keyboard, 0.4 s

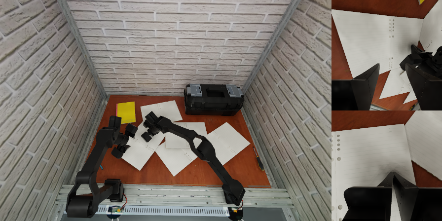R -94 869 512, -37 87 33, 65 -1 76, 0. L -194 760 376, 29 90 33, 48 -44 76, 48. Camera 890, 1 78 63, 100 -1 0

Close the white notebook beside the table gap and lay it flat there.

R> f1 s1 L> a28 f54 s44 k4 q2 j5 x1
